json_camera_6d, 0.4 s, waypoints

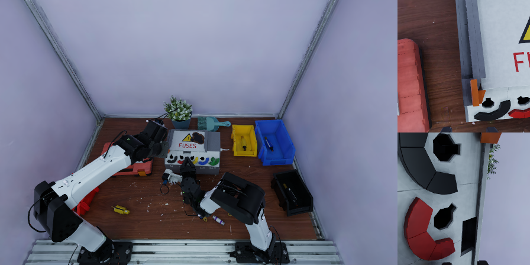R -52 130 871, -11 -72 68, -5 -68 -73, 21. L -163 66 818, 9 4 99, 99 11 -10, 27. Camera 877, -1 -64 -77
{"right": {"position": [-0.052, 0.130, 0.871], "rotation": [-0.992, 0.119, -0.038, -0.054, -0.682, -0.729], "gripper": 0.021}, "left": {"position": [-0.163, 0.066, 0.818], "rotation": [0.115, -0.993, 0.030, 0.989, 0.112, -0.097], "gripper": 0.027}}

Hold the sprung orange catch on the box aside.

{"right": {"position": [-0.052, 0.121, 0.862], "rotation": [-0.995, 0.081, -0.057, -0.009, -0.653, -0.758], "gripper": 0.021}, "left": {"position": [-0.163, 0.066, 0.818], "rotation": [0.115, -0.993, 0.029, 0.989, 0.112, -0.095], "gripper": 0.026}}
